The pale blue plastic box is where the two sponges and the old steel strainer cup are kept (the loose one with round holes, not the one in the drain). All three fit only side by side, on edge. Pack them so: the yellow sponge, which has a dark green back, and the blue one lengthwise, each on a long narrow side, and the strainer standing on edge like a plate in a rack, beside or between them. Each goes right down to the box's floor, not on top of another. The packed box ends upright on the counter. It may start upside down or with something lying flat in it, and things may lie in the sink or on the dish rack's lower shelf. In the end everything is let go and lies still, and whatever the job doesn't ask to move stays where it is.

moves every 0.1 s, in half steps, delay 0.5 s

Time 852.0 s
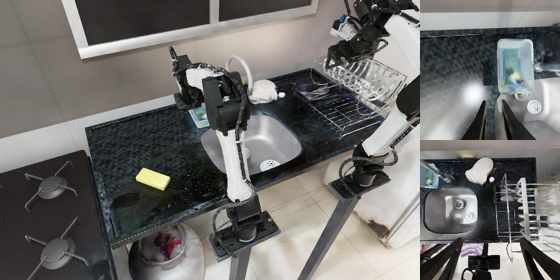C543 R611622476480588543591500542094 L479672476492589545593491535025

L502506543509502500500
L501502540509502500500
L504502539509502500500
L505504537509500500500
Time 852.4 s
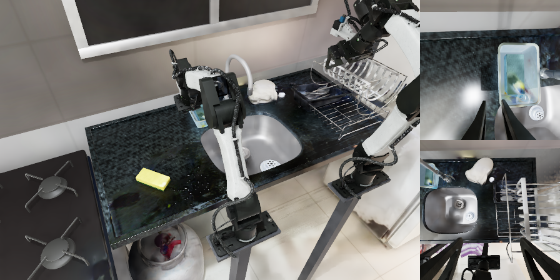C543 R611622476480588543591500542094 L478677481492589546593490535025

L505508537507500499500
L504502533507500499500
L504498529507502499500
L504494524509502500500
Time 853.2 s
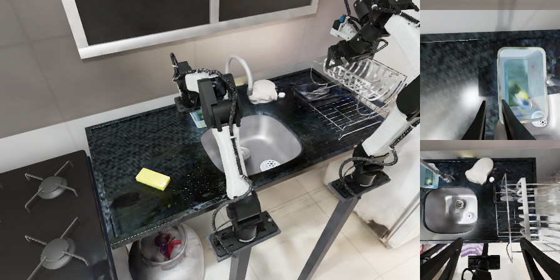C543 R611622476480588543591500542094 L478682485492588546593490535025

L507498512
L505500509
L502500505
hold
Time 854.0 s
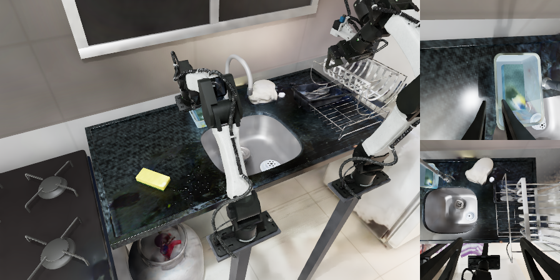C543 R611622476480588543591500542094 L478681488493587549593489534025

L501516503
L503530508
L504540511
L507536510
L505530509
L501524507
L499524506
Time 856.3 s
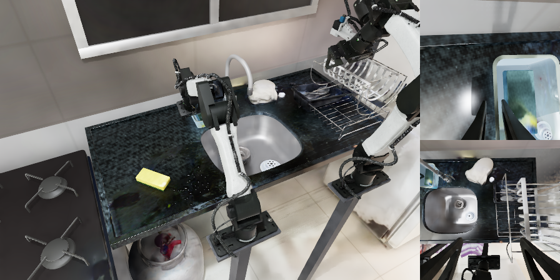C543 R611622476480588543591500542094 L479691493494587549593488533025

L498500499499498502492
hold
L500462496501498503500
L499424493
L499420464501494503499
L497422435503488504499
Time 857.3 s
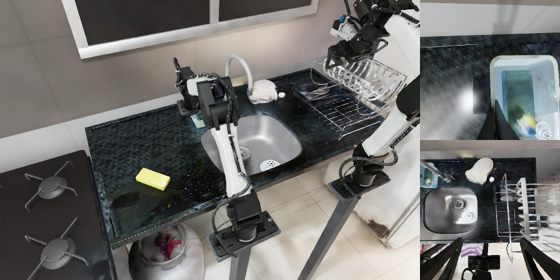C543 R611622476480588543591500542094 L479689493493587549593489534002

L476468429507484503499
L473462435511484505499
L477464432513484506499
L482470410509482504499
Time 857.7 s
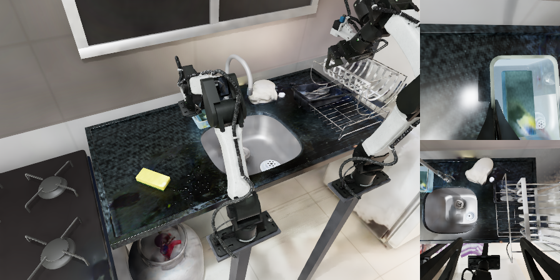C543 R611622476480588543591500542094 L481684482491588546592490538002

L480468429509484504499
L479468433509484504499
L481472427509484504499
L484480406506482505499
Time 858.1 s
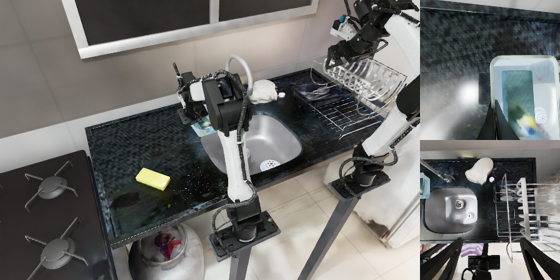C543 R611622476480588543591500542094 L481685470488588545589490544002

L485478424506486505499
L483478428506484505499
L485480424509484504499
L488486404507482503499
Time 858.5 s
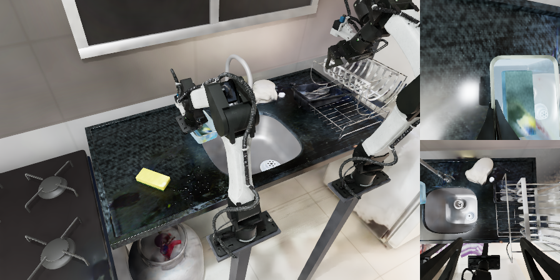C543 R611622476480588543591500542094 L480684459485588545586489550002

L487486423505486503499
L487484428505486504499
L492488423505486504499
L494494400503484504499
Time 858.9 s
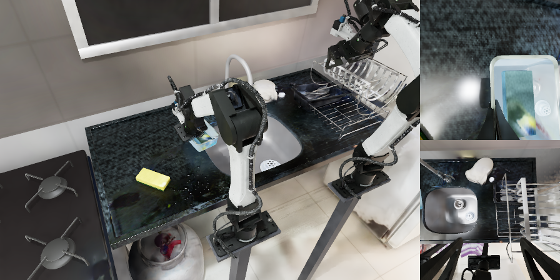C543 R611622476480588543591500542094 L479683447481588544583490555002

L494492422503488504499
L493496424503488504499
L499506418502490501499
L501512408500490500499
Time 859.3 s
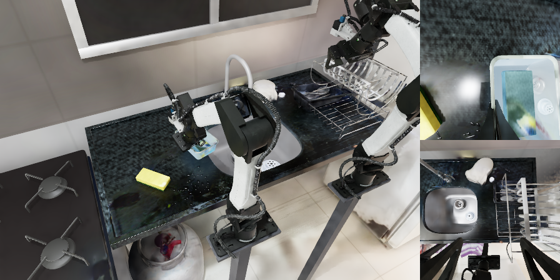C543 R611622476480588543591500542094 L478683436478587544578490561002

L504528431
L508548460
L513550477
L507534490504504500499
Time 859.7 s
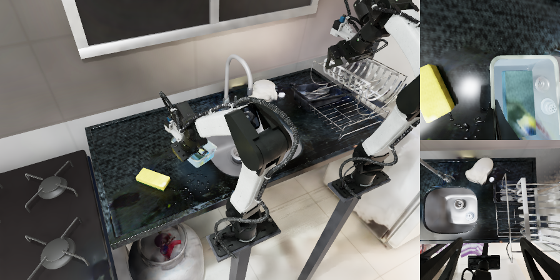C543 R611622476480588543591500542094 L476682424473586543573489568002

L502512501505504503521
L502504501505504503521
L505506498504504500515
L508510493
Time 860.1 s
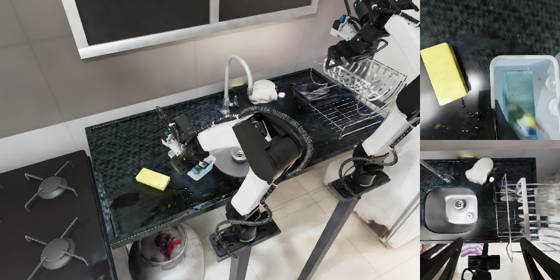C543 R611622476480588543591500542094 L476687414470587539569491572002

L520474481500504496500
L529436467496504494500
L529432480484506486510
L521438503474506479510
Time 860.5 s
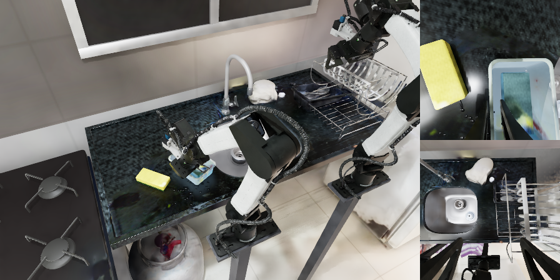C543 R611622476480588543591500542094 L475689414469586540569491572021

L519472520462506469515
L530502516450504461510
L533510509443502460514
L529504505444500463510
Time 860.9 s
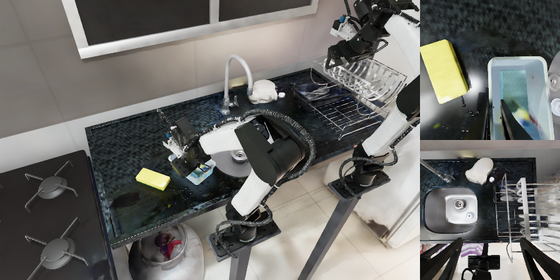C543 R611622476480588543591500542094 L476685413469586541569491572023

L526498501445498466515
L526496492447498467510
L529496480452498471505
L531504466458498476506
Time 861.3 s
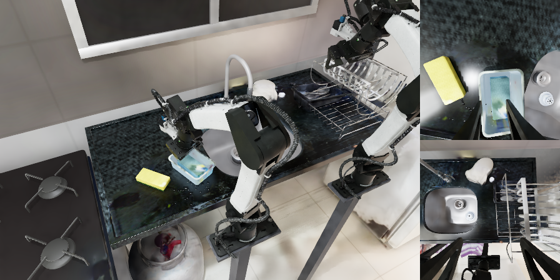C543 R611622476480588543591500542094 L475678422481593531571492570042

L533510458465498481506
L529512461470498484500
L524512467475498488500
L519510474476498489500
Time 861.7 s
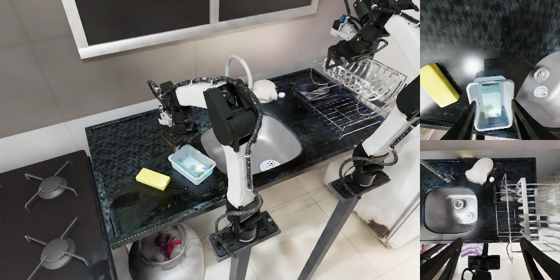C543 R611622476480588543591500542094 L474678432494599514572495570058

L518510475478500490500
L516506475480500491500
L518500471482500492500
L517496468484500492500
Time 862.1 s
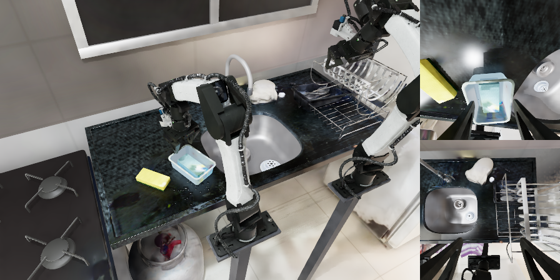C543 R611622476480588543591500542094 L476680431501600503571497570063

L516494470484500492500
L516494470484500492500
L516494470484500492500
L515496472485500495500
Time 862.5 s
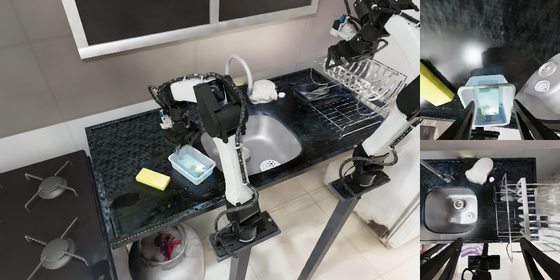C543 R611622476480588543591500542094 L476682432503600500571498570063

L514498475486500496500
L510498483491500496500
L507500490
L503500495
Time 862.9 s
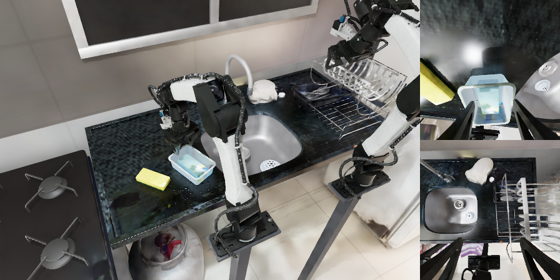C543 R611622476480588543591500542094 L476682432504600498571498570063

hold
hold
hold
hold
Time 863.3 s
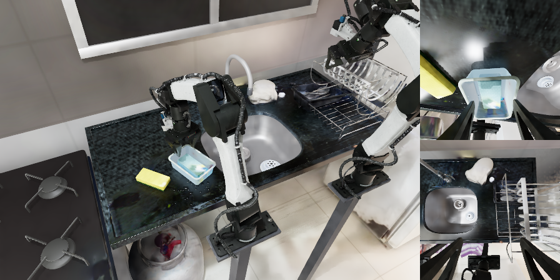C543 R611622476480588543591500542094 L478682429506600493571501570063

L492522503503496499500
L485538504503492499500
L485542504503492499500
L490548502504494500500
L495546497504496500500
L497544496504496500500
L496534500504496500500
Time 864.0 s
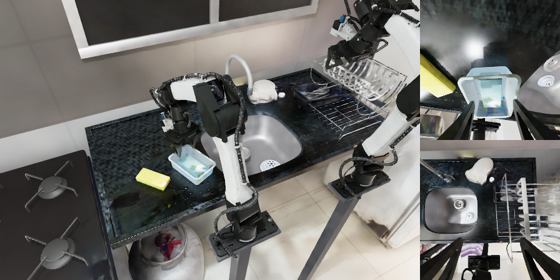C543 R611622476480588543591500542094 L478682428507599492571501570063

L496532500506496501500
L496530498506498501500
L500532496
L499530497
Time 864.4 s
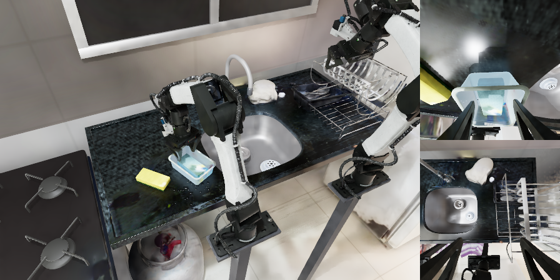C543 R611622476480588543591500542094 L478688428507599491570501571063

L499528497506498501500
L499526497506498501500
L496520498504498500500
L495514502506498501500
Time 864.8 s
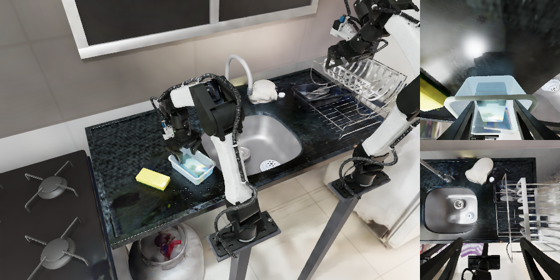C543 R611622476480588543591500542094 L478691428507599491570501571063

L495512502506498501500
L495512502504498500500
L496512500
L496512500
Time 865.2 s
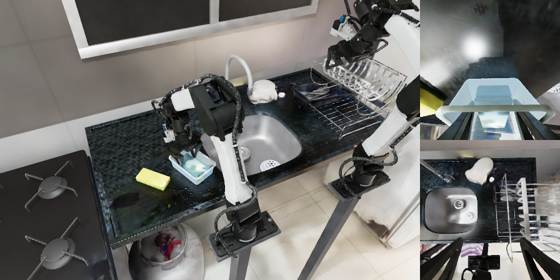C543 R611622476480588543591500542094 L479694427507599491570502571063

L498512499
L501508498
L502504501
hold
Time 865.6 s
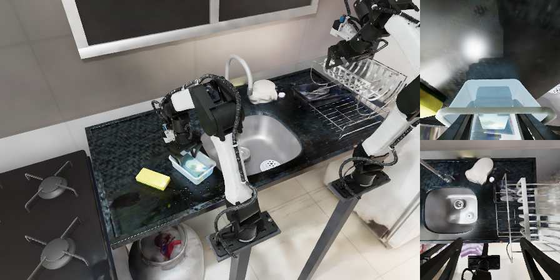C543 R611622476480588543591500542094 L479694427507599491570501571063

hold
hold
hold
R474508485497498505500 L503500499501500498472
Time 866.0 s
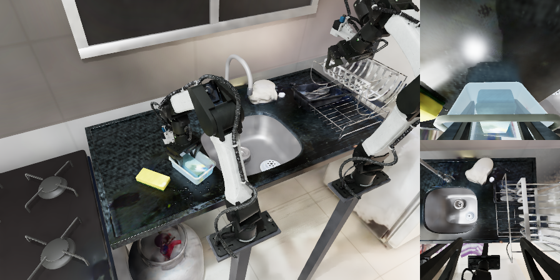C543 R611622476480588543591500542094 L478695427506599492570501572063

R449518472496494509500 L503500499501500498472
R427524462496492514500 L503500499501500498484
R425516458499494517493 L502500501501500498495
R424508460501498521493 L502500501500500500495
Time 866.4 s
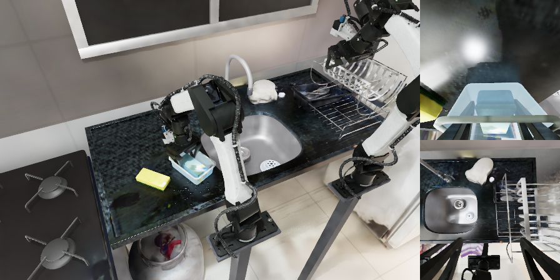C543 R611622476480588543591500542094 L478695427506600492570501572063

R425506463502500523495
R423510462501500522495 L504472495501500498506
R422510464501500522500 L510444489
R421508465500500524500 L514416484
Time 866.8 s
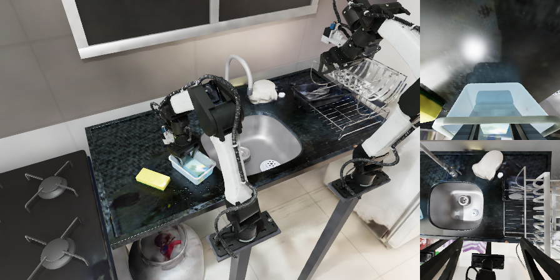C543 R602627472476590537588504547093 L478695427507599493569501572040

R422508468500502524500 L513402486507500494500
R422508468500502524500 L509398495514500493500
R420506467500502524500 L509404500518500491500
R420506467500502524492 L510426502520500485500
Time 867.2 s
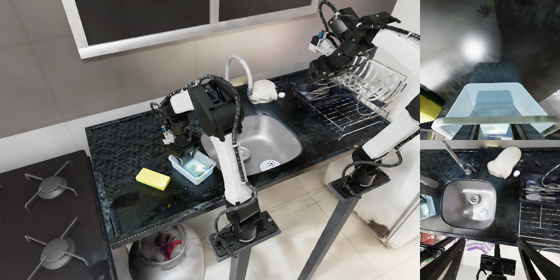C543 R590632465468589533585511552085 L478695427507599493569500572040

R420504469499502526492 L512438508524500482500
R420506469499500526500 L509446513527500480500
R419506471499500526500 L510446516532500479500
R416506472499500526500 L511444518536502479500
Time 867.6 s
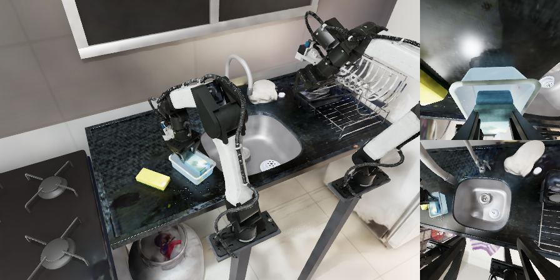C543 R578636458460587528581519555084 L480687425511599495568496573040

R413508473498500523500 L513444519536502479500
R412512472498500523492 L516446518536502479500
R409518473496500522492 L519448516537502478500
R411518474496500522495 L520450514537502478500
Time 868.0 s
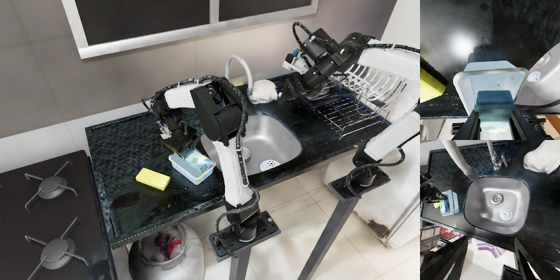C543 R566641450452585523577528558076 L480684425521598504565483574040

R410514476496500522495 L524452511537502478500
R408512475498500523500 L526452510537502478500
R409514473498498523500 L526452510537500478500
R407514472498498523500 L524450511539500478500
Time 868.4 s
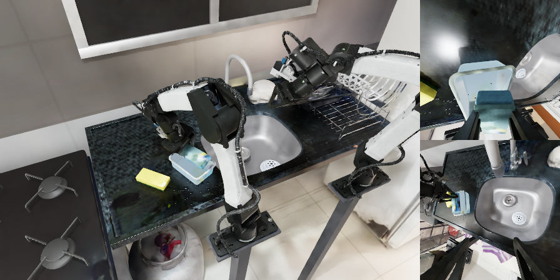C543 R554644443444580518571536561071 L480681426531593518560466573040

R407514472495498524500 L524450511539500478500
R407512472495498524500 L523450513541500479500
R408512470495498524492 L523450513541500479500
R408512466495496524492 L523450513541500479500
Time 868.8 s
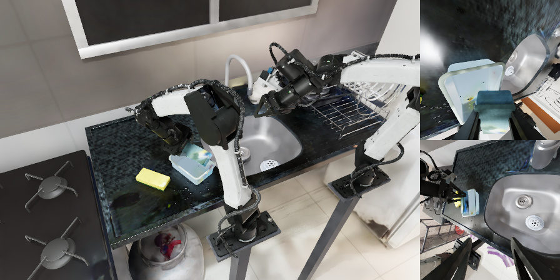C543 R541648437437577513566543562064 L481679427542586531553450568040

R411510467495496524500 L521452512538500480500
R431502477497498521500 L519456511532500484500
R440502487498500519500 L516462508523502489500
R446500493499502517500 L515468505515502492500
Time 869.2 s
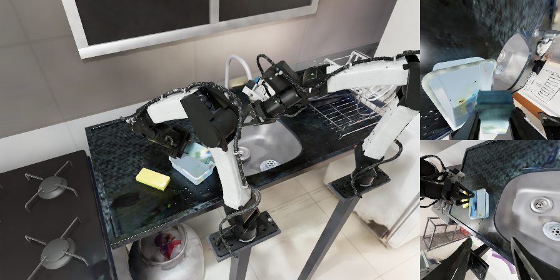C543 R529653431431572508560549563062 L483677427550575543544435562040

R448504493498500514500 L514474502510502493500
R454504494499500511500 L515476500508502493500
R458496496499500511500 L513476500505502494500
R460488497499500513500 L512480499504500495500
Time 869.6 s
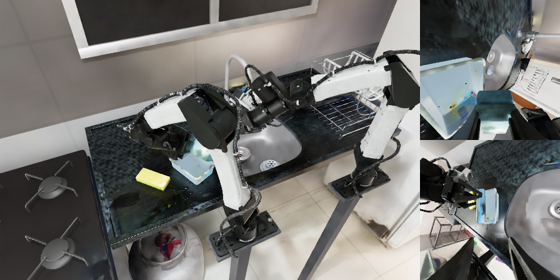C543 R518657426427568505554555564057 L484674428555564554538424552040

R460482497500500513500 L506484501
R460480497500500513500 L502486501
R458478496500500513500 L502488501
R458476496500500515500 L500492500
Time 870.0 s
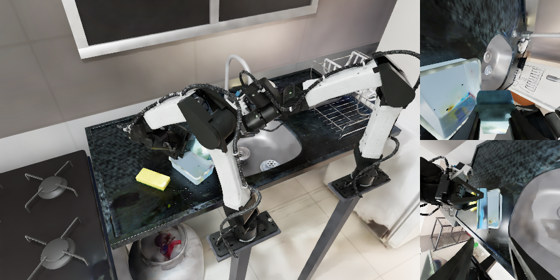C543 R514661425425567504553556563057 L485673429556561555537421549040

R463474498500502513500 L498496499
R470472499500502513500
R471470500501502512500
R472470503501502512500
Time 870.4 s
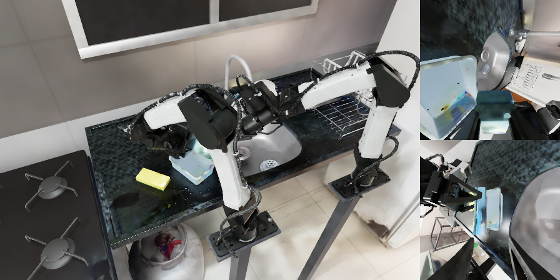C543 R512664424425567503553557563057 L486672429558559556535420548040

R474472503501500512500
R475474502501500512500
R479478501502500510500
R487484500501500507500
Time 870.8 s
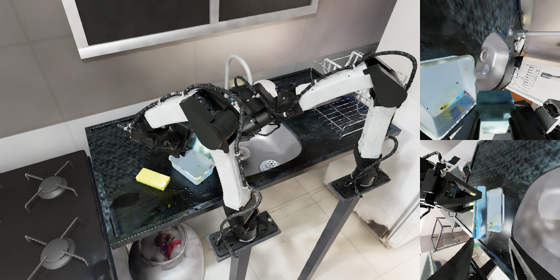C543 R510664424425566503552557563057 L486671429557559557536420548040

R493492501
hold
hold
hold
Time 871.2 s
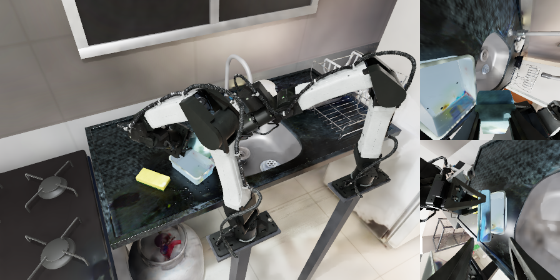C543 R508662424423563503551559563057 L486671429557559557536420548040

hold
R482514500503500495500
R462526502506500492500
R448538502510500489500
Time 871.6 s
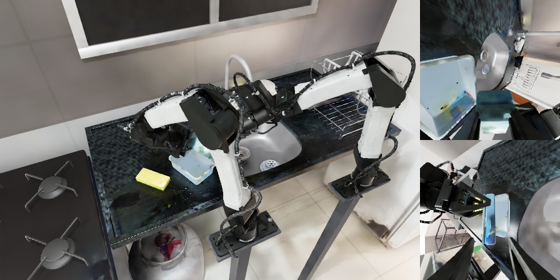C543 R506661424421561503549560563057 L486671429557559557536420548040

R451548501511498485500
R470540504510498487500
R489528506510500489500
R506518505507500490460
R510514502507498490460
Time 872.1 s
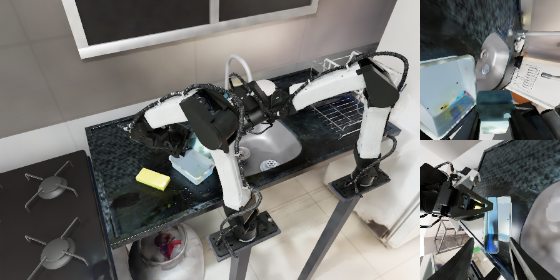C543 R501662424421561503549559564057 L486671429557559557536420548040

R511514501507498490477
R506508496503496493495
R508508497503496493500 L501502503500502500537
R508508497505496494500 L501500503500502500537
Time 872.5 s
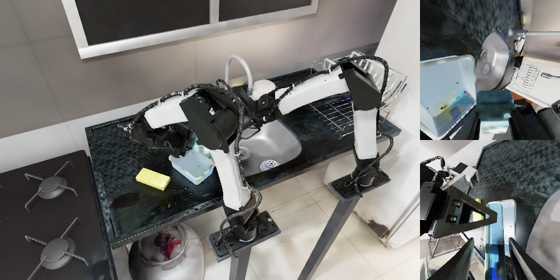C543 R495666424423563505550557565047 L486671429557559557535420548040

R508510497503496493506 L501502503500502500521
R508512497503498495500
R506508501 L483484485
R504506502 L464466468
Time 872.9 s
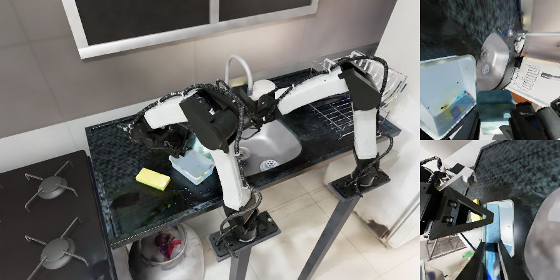C543 R495667425423564506552555565019 L486671428557559557535420548047

R502504501 L461462464
R499504502511504490500 L449484463484498506500
R496504503522506482500 L451510464469498510500
R492504503532506475500 L437526464457496515500
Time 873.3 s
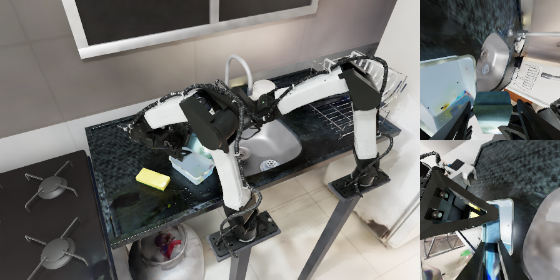C543 R495667424425565506551553567019 L486671428557559557536420548075

R497504505538508471500 L426532461451492519500
R505512513540510466500 L421536456446488521500
R509516518541512464500 L420538454444486520500
R512518521544512463500 L420538454443484522505
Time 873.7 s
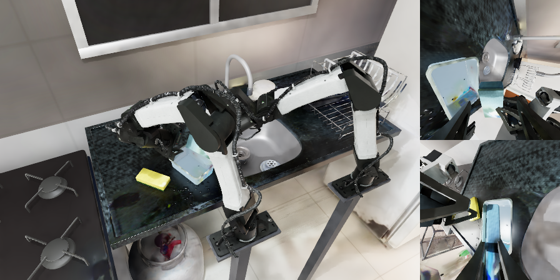C543 R495668424426567508553550568019 L479666424554561558539421548075

R515518520544514463500 L418536453445482523505
R517516521545514461500 L421534456447480524500
R517514521545514461500 L422530459448478526500
R520538523538512467500 L424528464449476529500
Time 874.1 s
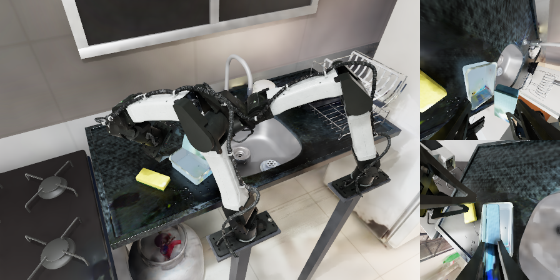C543 R491666422434572520558532575019 L468668421543577546547437561075

R527560523531510471500 L427524472452476533500
R528558524522510477500 L442518482466480526500
R521540521514508484500 L442516493469480529500
R519520516509506491500 L436516495467478533500
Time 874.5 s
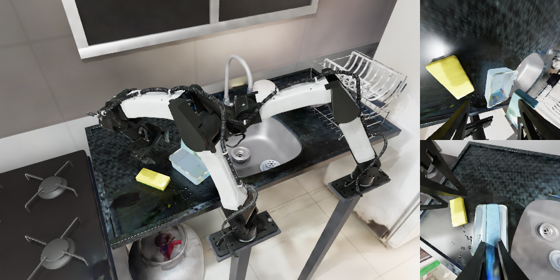C543 R489667422445575537564508577019 L457672417530590530550458575080

R515508511507504494500 L441514499473482529500
R515508511507504494500 L451524501480486524500
R515508511504504495500 L461530499487488518500
R514510509504504495500 L464534501490490517500
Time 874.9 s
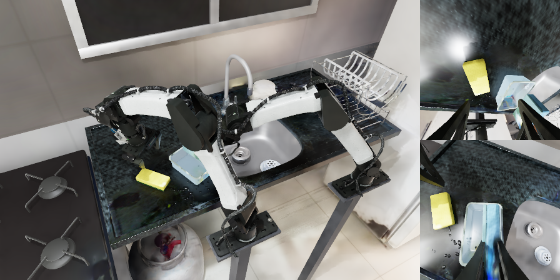C543 R490673423455575548566492575018 L450674412518597514547479586080

R513510506503502495500 L473540501490492513500
R509506504 L478542501489494510500
R505504503 L479540501489494508500
R504502500 L481540502491494509500
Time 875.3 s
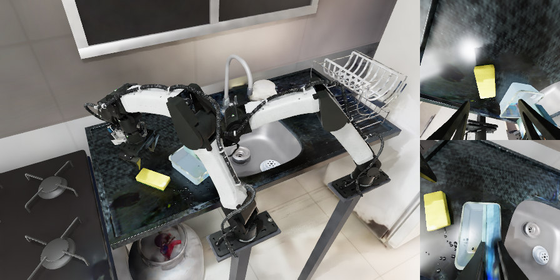C543 R490673424456575550566489574018 L445675412508599505543491590080

L484540501492494507500
L484536501492494507500
L484528501492494507500
L486524502492494507500
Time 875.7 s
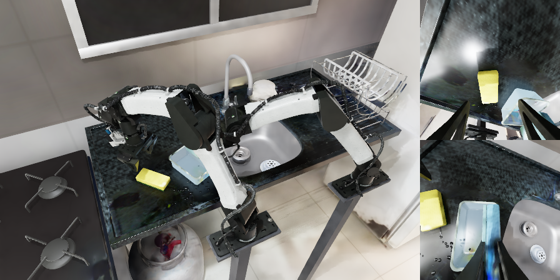C543 R491674424458575552567487573018 L443678411504600504542495591080

L488524501491494505500
L488522501491496505500
L489522499491496505500
L489516499494496504500
